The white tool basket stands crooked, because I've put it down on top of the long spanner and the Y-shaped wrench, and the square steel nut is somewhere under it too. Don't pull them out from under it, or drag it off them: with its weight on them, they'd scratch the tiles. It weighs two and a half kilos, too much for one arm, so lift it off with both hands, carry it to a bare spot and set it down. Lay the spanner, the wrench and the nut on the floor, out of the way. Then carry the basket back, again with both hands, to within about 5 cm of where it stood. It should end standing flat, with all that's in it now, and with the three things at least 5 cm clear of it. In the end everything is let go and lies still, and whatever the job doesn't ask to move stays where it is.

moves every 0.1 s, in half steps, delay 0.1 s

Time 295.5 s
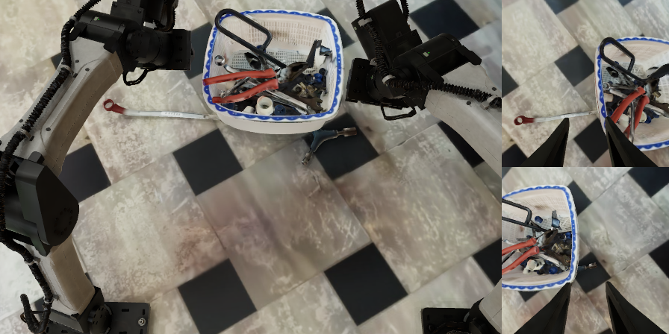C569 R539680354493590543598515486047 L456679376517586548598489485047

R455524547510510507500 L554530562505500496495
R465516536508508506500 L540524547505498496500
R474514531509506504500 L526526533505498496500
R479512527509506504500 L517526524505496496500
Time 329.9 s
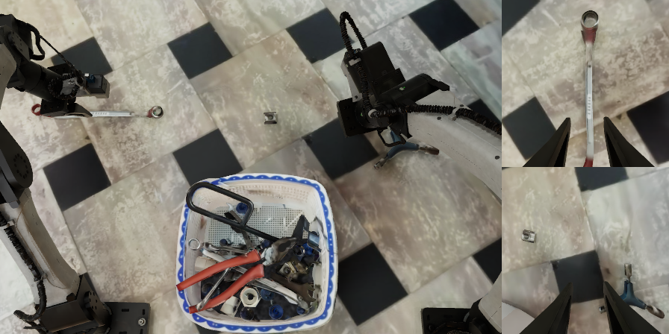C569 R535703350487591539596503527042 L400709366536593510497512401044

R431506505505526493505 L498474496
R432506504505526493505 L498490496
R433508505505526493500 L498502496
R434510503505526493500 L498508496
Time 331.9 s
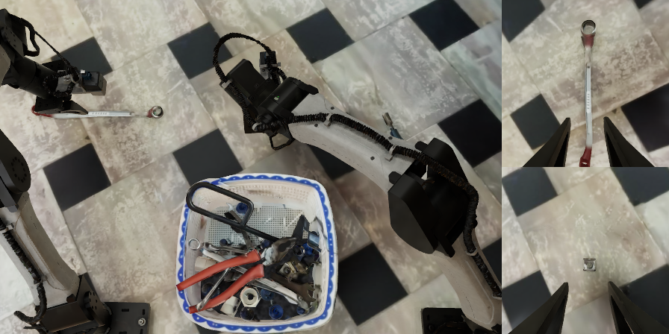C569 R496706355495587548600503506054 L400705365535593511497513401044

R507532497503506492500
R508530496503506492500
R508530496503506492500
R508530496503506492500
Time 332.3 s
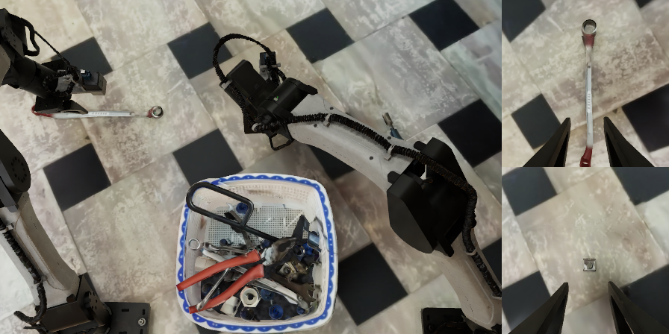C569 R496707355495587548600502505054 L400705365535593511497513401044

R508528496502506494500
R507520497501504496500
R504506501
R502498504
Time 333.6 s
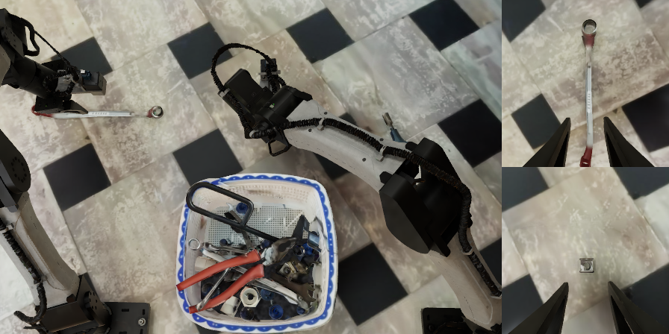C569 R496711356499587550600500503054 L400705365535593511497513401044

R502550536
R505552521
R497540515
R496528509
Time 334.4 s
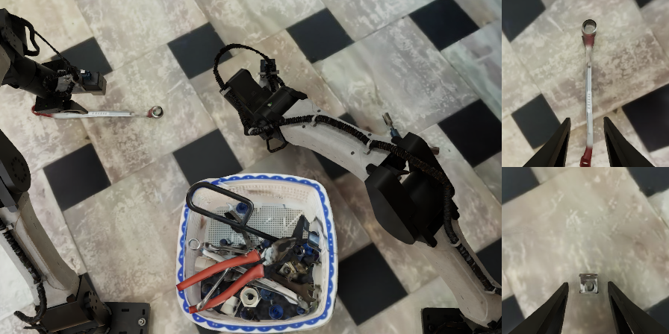C569 R496719360500586550600500501054 L400705365535593511497513401044

R503520500495496497500
R502516501497496498491
R502512501497496498491
R500510503496496499495
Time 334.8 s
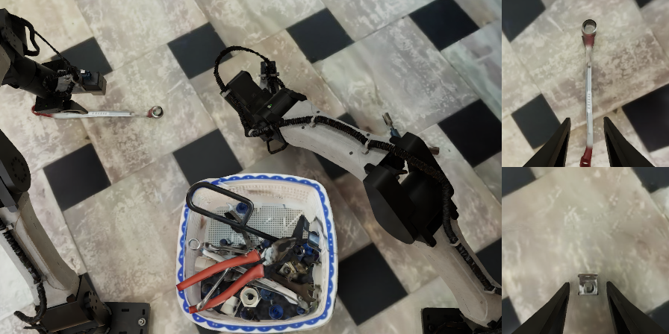C569 R496721360500587550600499501048 L400705365535593511497513401044

R500510503
R500510503
R499508502
R499506502497496500460
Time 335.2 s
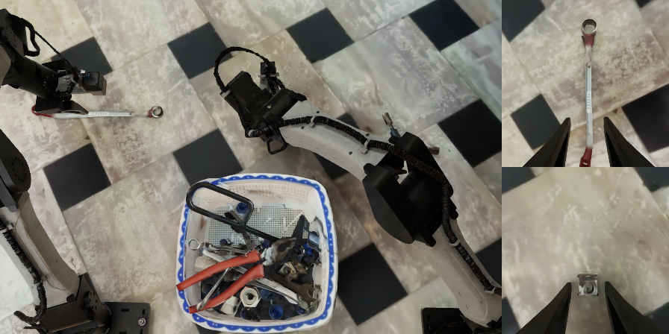C569 R496721360500587550600499502046 L400705365535593511497513401044

R499506502497498500460
R503506500498498499475
R503506500498500499474
R502506497498500499474
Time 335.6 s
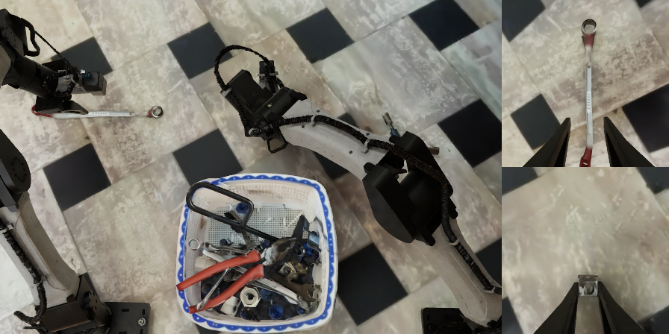C569 R496721361499587549600499504027 L400705365535593511497513401044

R501484498
R501460498
R501432498
R500404500502502501490
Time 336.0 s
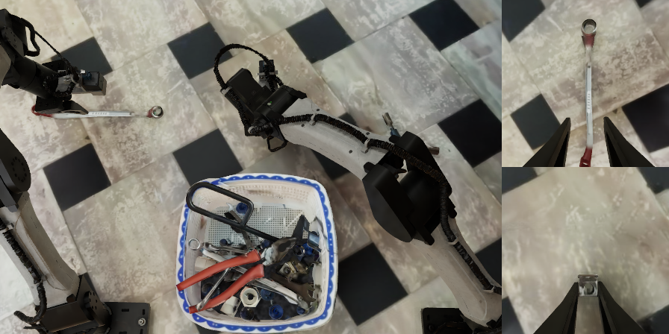C569 R496720361499588548600499504027 L400705365535593511497513401044

R500404500
R505418496
R507442493
R507456493
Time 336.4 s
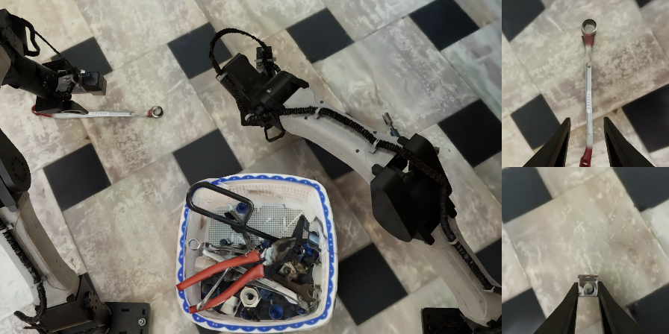C569 R495711362499587548600499504027 L400705365535593511497513401044

R505462496
R504464498
R501464498506500502490
R500464500505500503490
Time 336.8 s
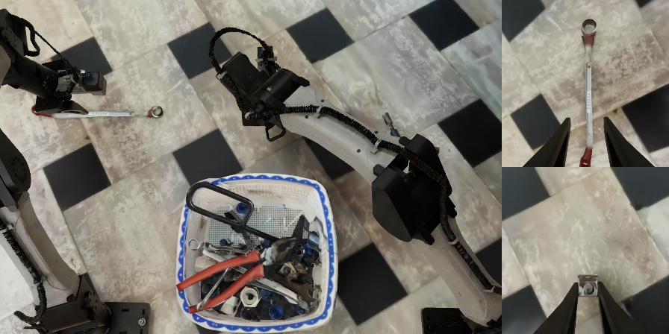C569 R496711361500588547600498504027 L400705365535593511497513401044

R500464500505500503490
R500466500505502503490
R500466500505500503490
R499468502507500505490
R499474502506500502490
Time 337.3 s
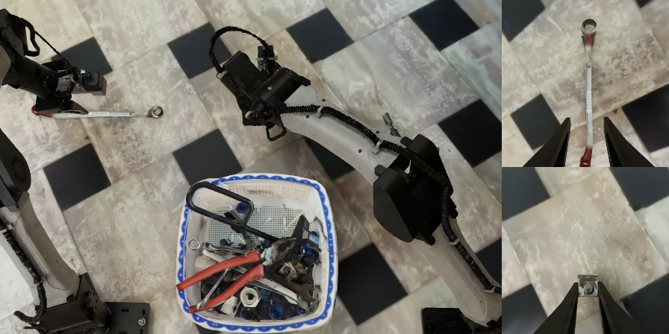C569 R496709361500588548600498504027 L400705365535593511497513401044

R500490500
R502508501
R503516502
R503516502
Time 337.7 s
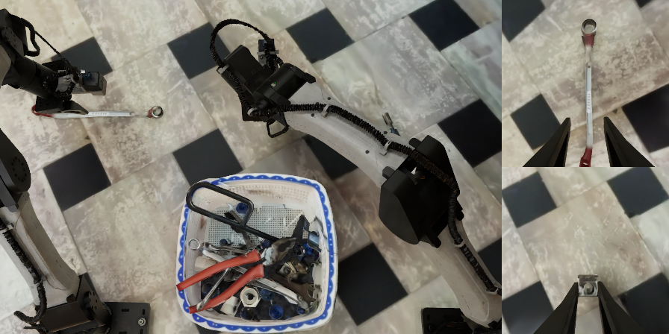C569 R496704361498587550600500504027 L400705365535593511497513401044

R502516501
R502516501
R500516500
R500514500
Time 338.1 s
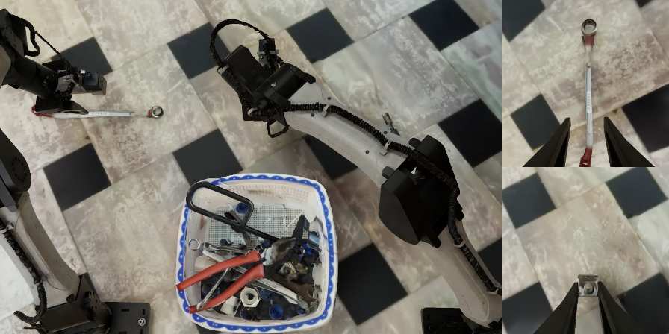C569 R496704361499587550600500503027 L400705365535593511497513401044

R500514500
R500514500
R529512501498494499490
R558512501498490499490
R579494502500484503490
R554446521510484514490
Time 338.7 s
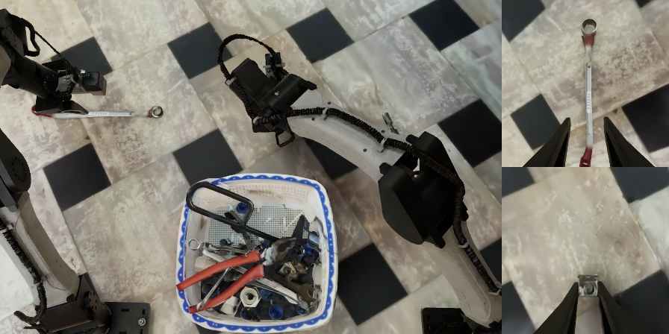C569 R504715358505590544599492506027 L400705365535593511497513401044

R529414508516484523490
R510416482517480524490
R514440449511478520490
R516452438509480516490
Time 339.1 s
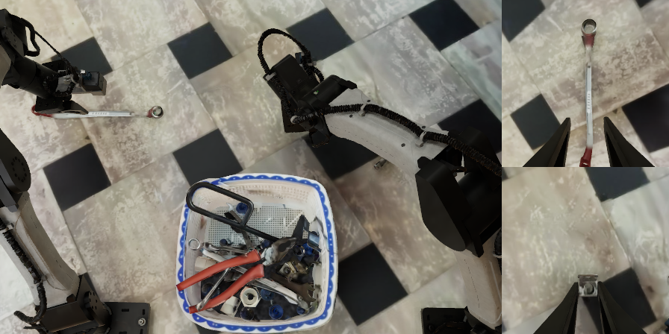C569 R517711356502589545599493510027 L400705365535593511497513401044

R515452440509482516490
R514452441510482517490
R513450439509482518490
R515454437509480518490
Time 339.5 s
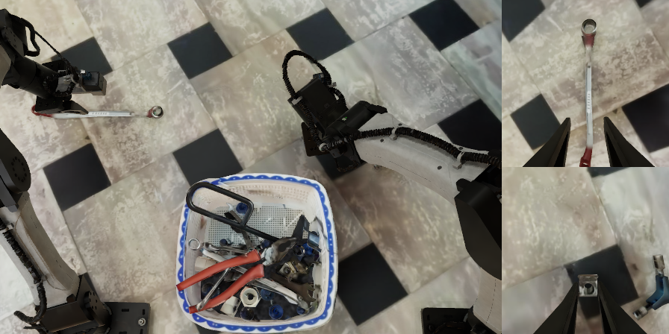C569 R525711344499589545599493516027 L400705365535593511497513401044

R515456437507480517490
R514460434509480516490
R514462434509482516490
R515466433507482515490
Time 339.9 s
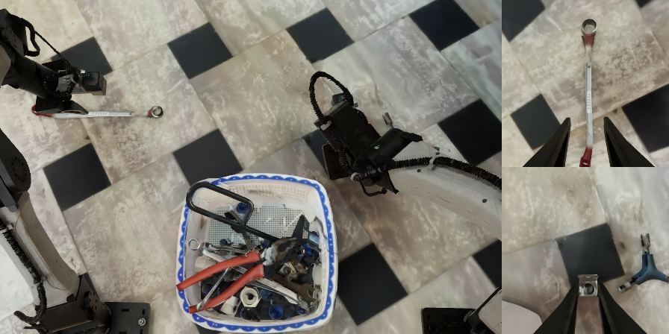C569 R533709332495589546598494521027 L400705365535593511497513401044

R517466434507482515490
R518468432505480513490
R519470430505480513490
R520482429504480512490
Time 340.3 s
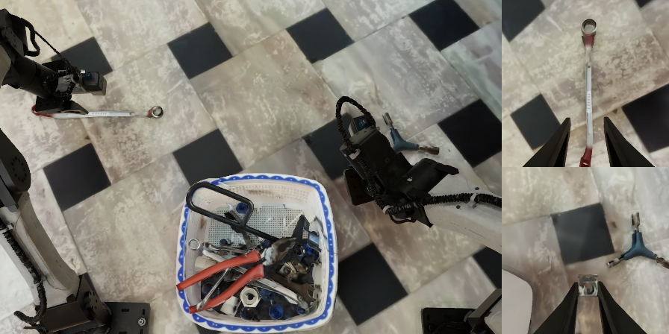C569 R541707321492588546596495527027 L400705365535593511497513401044

R521494427502482514490
R519502430502482511490
R503526453502484511490
R486546478502488511490
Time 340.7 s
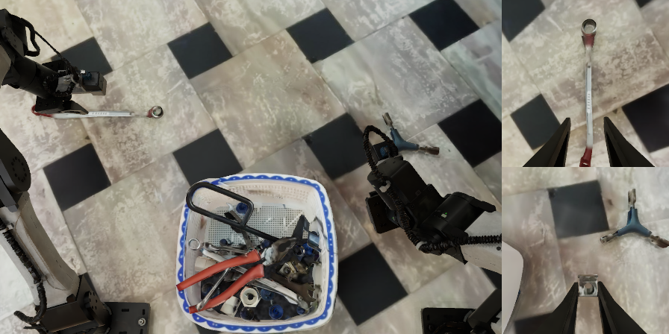C569 R549709309489588546595495532027 L400705365535593511497513401044

R479566492501490513490
R472548502502492514490
R467522509506492516490
R461498517509492518490
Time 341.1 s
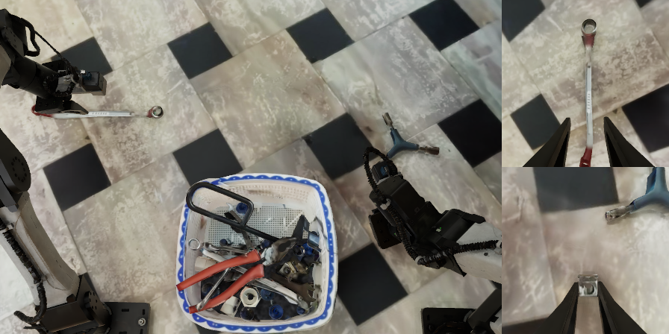C569 R551721305490589544594495534027 L400705365535593511497513401044

R469496510507492515490
R474496502502494511490
R478496500500494510490 L514496483500490497500
R481498496499494509490 L526492467496480495500
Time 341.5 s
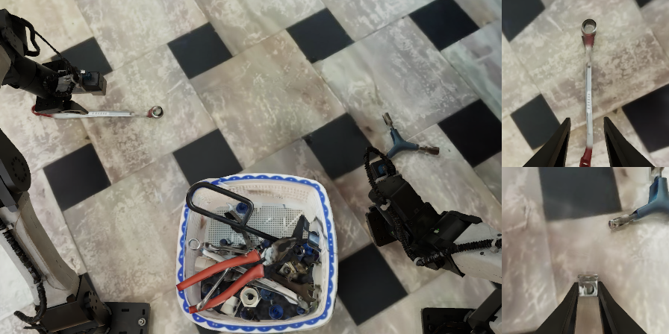C569 R549721307487588546594496534027 L400706365535593511497513401044

R481496496499494509490 L541478448495468494500
R481496496499494509490 L549444454503458495500
R480494498499494509522 L556424461512454496500
R478492500500494510522 L558426462512452494500
